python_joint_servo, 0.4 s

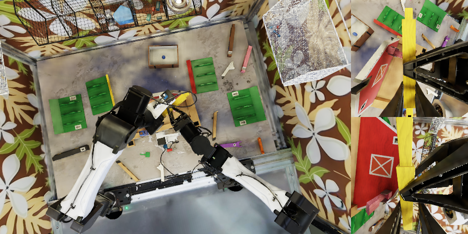R joints 41 71 34 30 15 -94, 332 -71 238, 89 43 -15, 8 17 98, 30. L joints -40 113 116 -69 19 17, 316 -33 232, 8 -50 -86, -89 -44 16, 20. Camera 248 -70 867, 8 -2 -100, -21 -98 0
right.servo_j([0.707, 1.247, 0.586, 0.523, 0.268, -1.647])
right.gripper.move(0.030)
left.servo_j([-0.699, 1.964, 2.024, -1.212, 0.338, 0.299])
left.gripper.move(0.020)

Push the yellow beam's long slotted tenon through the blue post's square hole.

right.servo_j([0.708, 1.250, 0.577, 0.517, 0.278, -1.651])
right.gripper.move(0.029)
left.gripper.move(0.000)
